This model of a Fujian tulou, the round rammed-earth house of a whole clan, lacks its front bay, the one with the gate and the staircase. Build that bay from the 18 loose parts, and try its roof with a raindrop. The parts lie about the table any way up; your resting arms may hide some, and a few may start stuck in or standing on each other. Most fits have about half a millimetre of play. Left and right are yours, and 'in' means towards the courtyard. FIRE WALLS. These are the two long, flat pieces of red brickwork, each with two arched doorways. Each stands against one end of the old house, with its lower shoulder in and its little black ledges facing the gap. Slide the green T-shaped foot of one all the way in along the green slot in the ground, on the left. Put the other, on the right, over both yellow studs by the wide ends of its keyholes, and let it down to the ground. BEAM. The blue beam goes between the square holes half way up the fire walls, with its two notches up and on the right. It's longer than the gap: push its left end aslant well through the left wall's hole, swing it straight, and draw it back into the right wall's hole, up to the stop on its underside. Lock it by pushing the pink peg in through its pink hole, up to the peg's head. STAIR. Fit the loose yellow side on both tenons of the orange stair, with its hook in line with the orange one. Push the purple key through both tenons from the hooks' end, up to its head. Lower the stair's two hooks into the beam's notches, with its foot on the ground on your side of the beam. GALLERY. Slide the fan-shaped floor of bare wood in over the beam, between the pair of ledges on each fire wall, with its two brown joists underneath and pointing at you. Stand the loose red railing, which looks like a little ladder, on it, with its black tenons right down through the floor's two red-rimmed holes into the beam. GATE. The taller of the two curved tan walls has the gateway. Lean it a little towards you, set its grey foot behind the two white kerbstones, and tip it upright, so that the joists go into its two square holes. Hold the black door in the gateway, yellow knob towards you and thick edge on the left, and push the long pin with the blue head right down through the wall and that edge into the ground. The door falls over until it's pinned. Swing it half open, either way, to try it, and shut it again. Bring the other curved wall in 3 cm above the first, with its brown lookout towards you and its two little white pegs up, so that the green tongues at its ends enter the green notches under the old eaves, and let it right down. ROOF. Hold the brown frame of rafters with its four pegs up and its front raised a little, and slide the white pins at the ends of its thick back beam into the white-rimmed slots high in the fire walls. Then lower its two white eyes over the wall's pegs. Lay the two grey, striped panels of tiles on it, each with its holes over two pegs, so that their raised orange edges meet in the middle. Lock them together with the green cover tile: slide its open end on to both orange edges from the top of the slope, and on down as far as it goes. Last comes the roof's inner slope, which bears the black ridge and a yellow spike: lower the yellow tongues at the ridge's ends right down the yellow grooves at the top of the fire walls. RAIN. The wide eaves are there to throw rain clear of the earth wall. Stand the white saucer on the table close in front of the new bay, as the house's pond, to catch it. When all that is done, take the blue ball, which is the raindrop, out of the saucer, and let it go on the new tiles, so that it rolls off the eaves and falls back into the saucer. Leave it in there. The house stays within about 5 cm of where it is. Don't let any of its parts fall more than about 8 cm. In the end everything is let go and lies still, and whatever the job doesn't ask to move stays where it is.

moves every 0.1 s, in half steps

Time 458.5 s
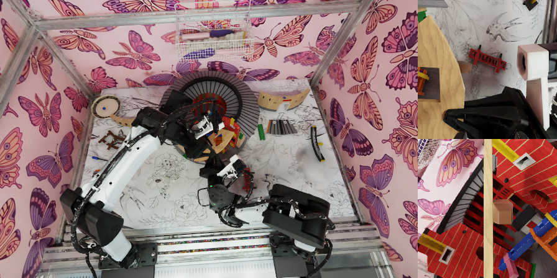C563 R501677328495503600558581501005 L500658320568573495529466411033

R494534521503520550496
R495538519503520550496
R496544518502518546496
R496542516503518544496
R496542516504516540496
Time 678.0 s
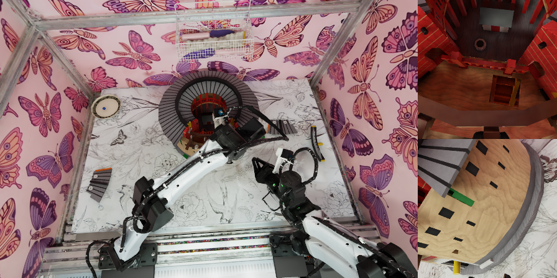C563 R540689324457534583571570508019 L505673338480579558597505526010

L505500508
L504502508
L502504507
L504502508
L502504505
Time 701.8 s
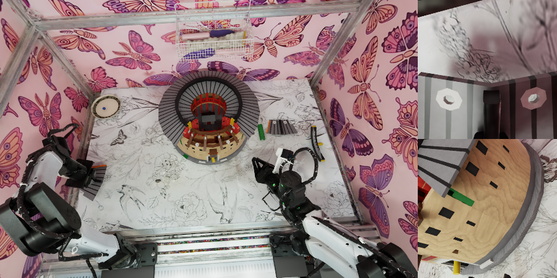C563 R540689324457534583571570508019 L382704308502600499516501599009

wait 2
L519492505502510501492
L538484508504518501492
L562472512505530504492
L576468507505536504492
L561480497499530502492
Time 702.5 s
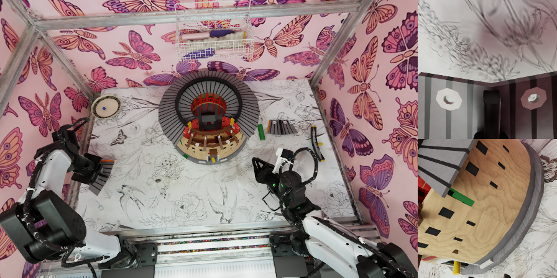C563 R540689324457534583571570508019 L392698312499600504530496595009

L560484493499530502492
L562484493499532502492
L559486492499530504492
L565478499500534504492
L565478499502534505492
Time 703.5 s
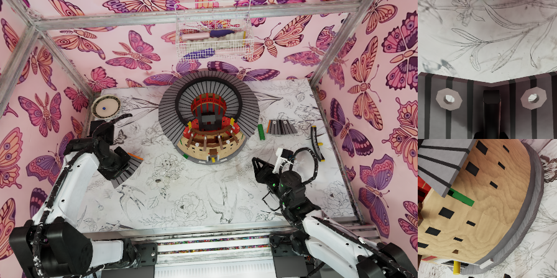C563 R540689324457534583571570508019 L419687314499599511566493574009

L553464513509532510492
L546466513509530510492
L552466515509532510492
L554466516508534512492
L548470516509530510492
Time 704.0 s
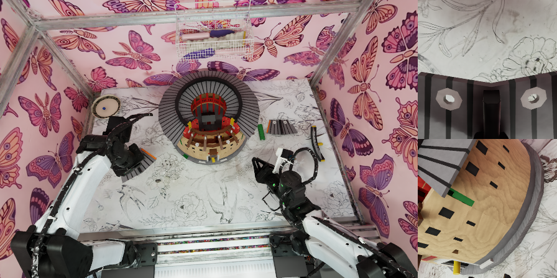C563 R540689324457534583571570508019 L433681316499599516581491558009

L553468518509532510492
L553468518509534510492
L546470519509530510492
L555474523509534510492
L557480526508534512492
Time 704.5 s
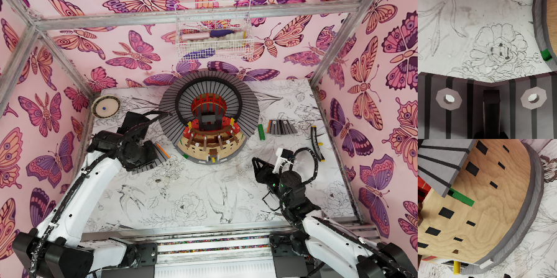C563 R540689324457534583571570508019 L445673318501597523592489539009

L553486524507532511492
L558490528508534512492
L559490531508536512492
L553494530508532512492
L560496533509534510492
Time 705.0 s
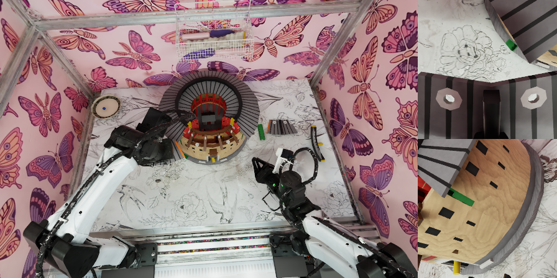C563 R540689324457534583571570508019 L459669321504596527598491517009

L566498535511534511492
L559500535511532511492
L565502537511534511492
L563502538512532509492
L555502540512528509492
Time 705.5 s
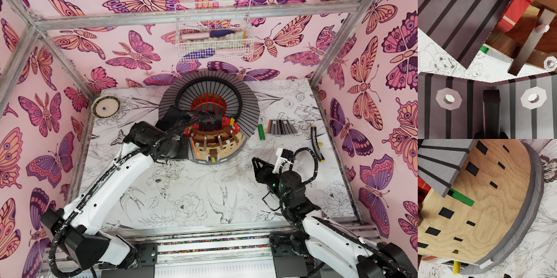C563 R540689324457534583571570508019 L472667323507595530600494495009

L552506537510524508492
L545506534511522506492
L543508533511518506492
L536508529509516505492
L533508532509514505492
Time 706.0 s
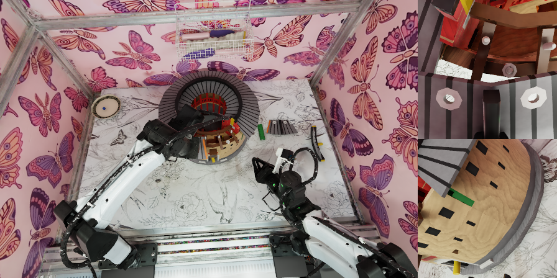C563 R540689324457534583571570508019 L480666325509595531598496483009

L529508530509512504492
L526510529509510504492
L526510527507510503492
L527510529509510504492
L527510529509510504492
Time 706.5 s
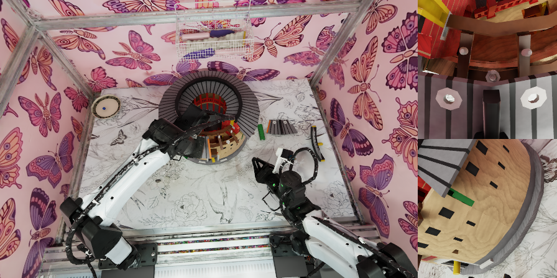C563 R540689324457534583571570508019 L483666326510594532597497478009

L522510527507508503492
L517508528507506503492
L513508528507502503492
L510510525506502502492
L511512523506502502492
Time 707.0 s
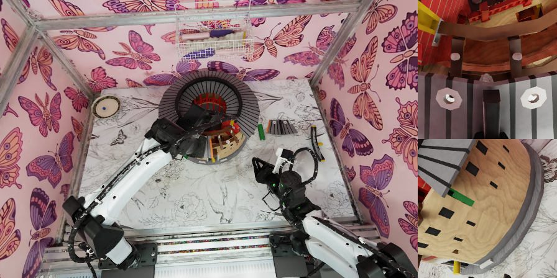C563 R540689324457534583571570508019 L485666327511594533597497476009

L511512523506502502492
L507510520
L505504515
L503498510
L500498504
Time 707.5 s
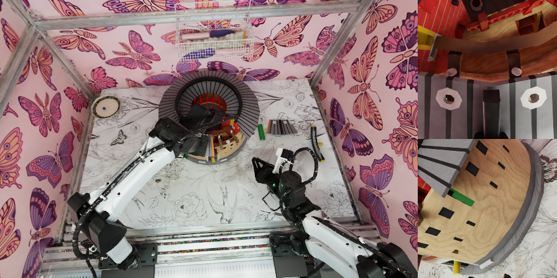C563 R540689324457534583571570508020 L486668329510593535597499475009

hold
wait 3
L498504506
L496508509
L496508509
L498510512
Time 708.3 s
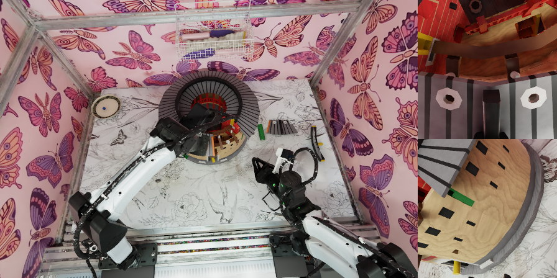C563 R540689324457534583571570508020 L486668330510593535597499474009

L497512514
L495510513
L496510511
L496510509
L497508507
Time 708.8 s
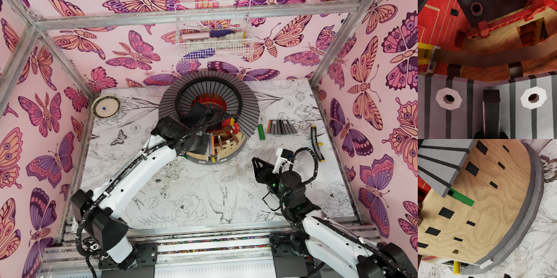C563 R540689324457534583571570508020 L486669332510593536597499474009

L495510507
L494510504
L495510502
L496510500
L496510500
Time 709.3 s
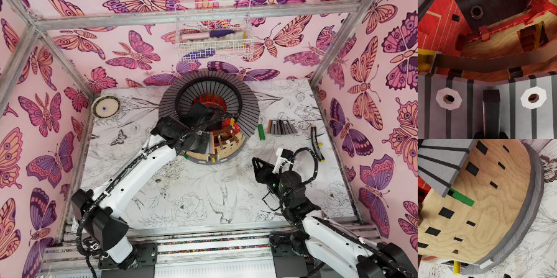C563 R540689324457534583571570508020 L486669332511593536597499474009

L494510500
L494510500
L496510499
L499510497
L500510496
L500508496
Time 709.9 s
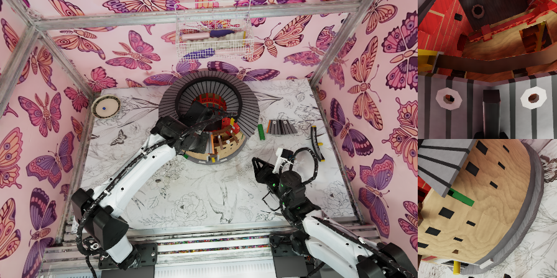C563 R540689324457534583571570508020 L486670333511593535597499474009

L499506497
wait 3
L500504500
L500504500
L500506500
L502504501
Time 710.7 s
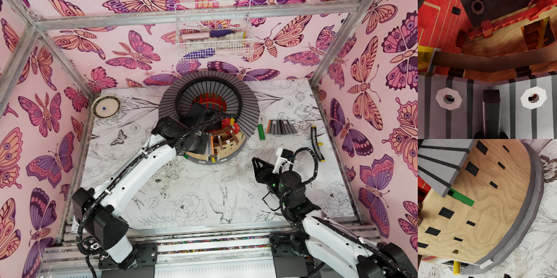C563 R540689324457534583571570508020 L485672332510593534597499474009

L502504501
L502506501
L502508501
L503510499
L503508499
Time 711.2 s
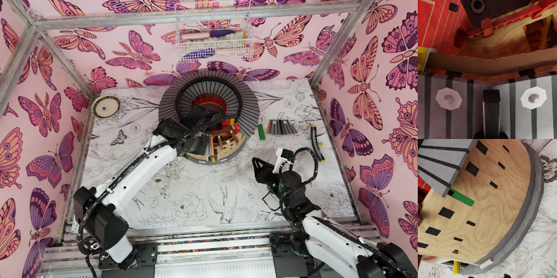C563 R540689324457534583571570508020 L485674332510593534597499474009

L503508499
L503504499
L501506496500500500492
L500510494
L500512494497500503492
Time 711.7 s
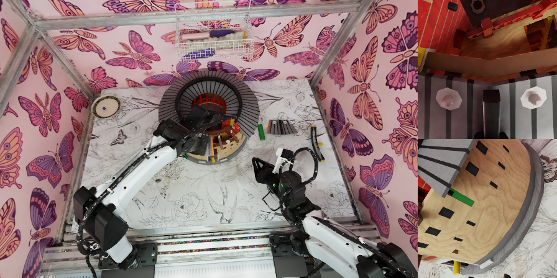C563 R540689324457534583571570508020 L485675333510593535597499474009

L499512491
L499512491
L498512493
L499512491
L499512491
L500508496497500501492
L499504497499498502492
L498504499
L500502500
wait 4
L500502500502500501514
L500502500500500500508
L500502500500500500506
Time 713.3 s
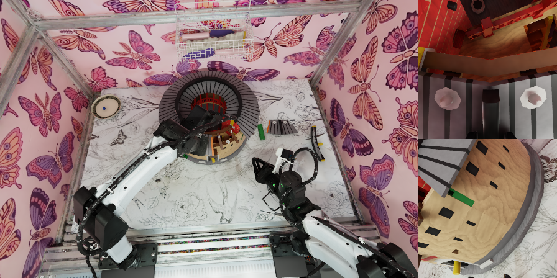C563 R540689324457534583571570508020 L485675332510593535597499475018

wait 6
L498492495
L495482490498500499500
L495472485
L494460483
L494442481
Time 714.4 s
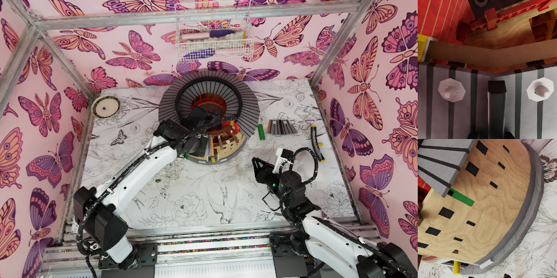C563 R540689324457534583571570508020 L484675331508594533597501475017

L499422480504500495500
L503430486507502494500
L502446488506502496500
L500460489506502496500
L501458492507500494500
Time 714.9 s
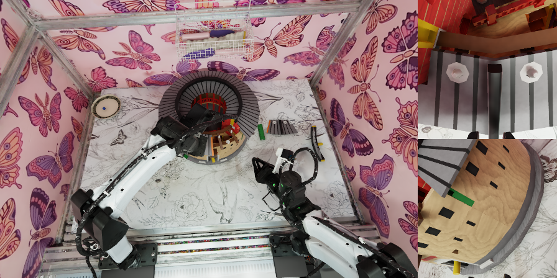C563 R540689324457534583571570508020 L484671329507595532597501475017

L503458497507500494500
L503458497508502495500
L505460498508502495500
L501470496506502496500
L500480500
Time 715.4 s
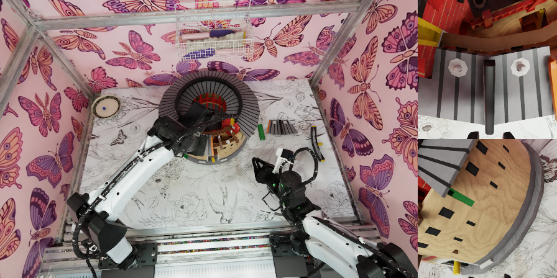C563 R540689324457534583571570508020 L484666329509594534597499474017

L499490502
hold
hold
hold
R504516500488492491500
R506532500478484483500
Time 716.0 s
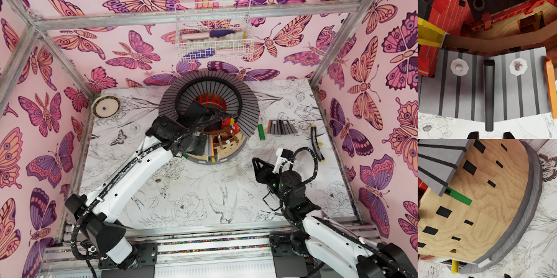C563 R541690324457537582572569506020 L484665329510593534597499474017

R518536513468482477500
R525536520463478473500
R533538527460478470500
R538540525456476469500
R540542524454476468500
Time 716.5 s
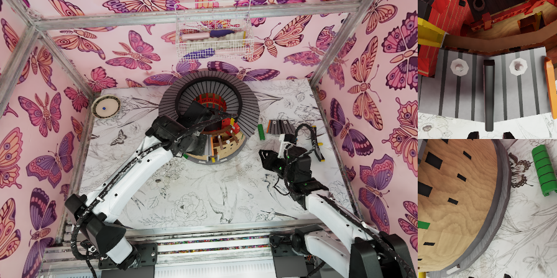C563 R550692334461559571582558498020 L484665329510593534597499474017

R545540523452478467500
R545538523452478469500
R544538521449478470500
R547536518449478470500
R546534515449480470500
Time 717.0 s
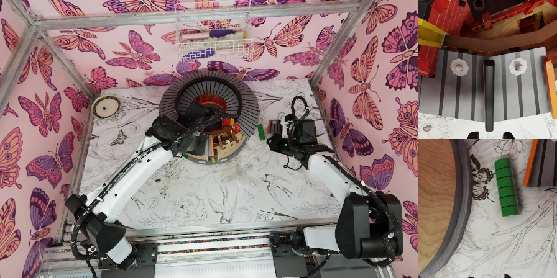C563 R559695346469580551591540493020 L484665329510593535597499474017

R549534512451482471500
R551534511451484471500
R553532507451484471500
R551530506451486471500
R549528501452486474500
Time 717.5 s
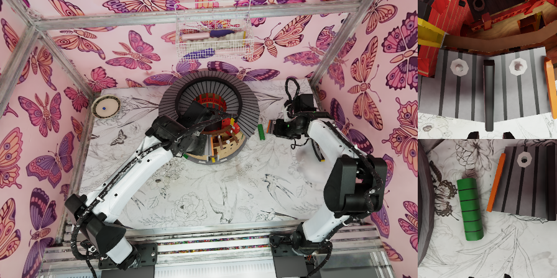C563 R568697357480593530597523494020 L484665329510593535597499474017

R549526499452488474500
R548526497454488474500
R546524498455490477500
R538522495461492479500
R533520493466492483500
